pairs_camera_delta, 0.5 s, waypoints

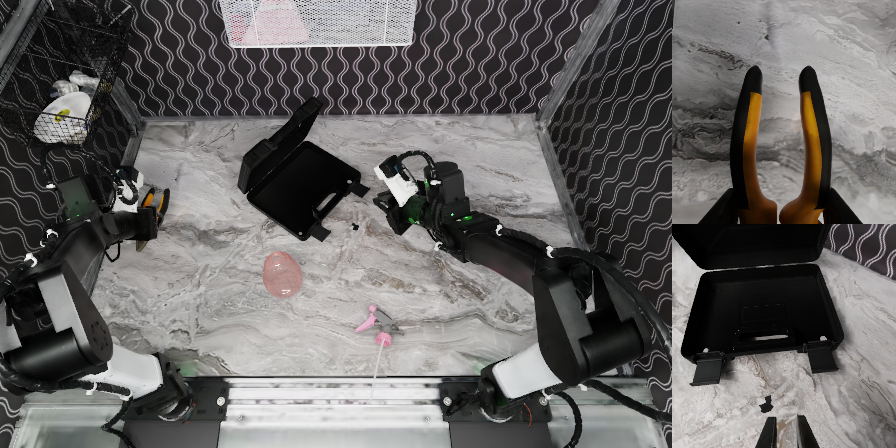R 95 -52 860, -61 -24 75, 69 -62 36, 12. L -415 -12 896, 6 -15 99, 100 4 -6, 49. Camera 852, -2 -51 -86

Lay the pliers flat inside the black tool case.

R: rotation rx=+0.0 ry=+0.0 rz=+0.1 grip=-1 | L: position x=+160 y=+15 z=-48 rotation rx=-0.4 ry=+8.6 rz=+15.0 grip=-13
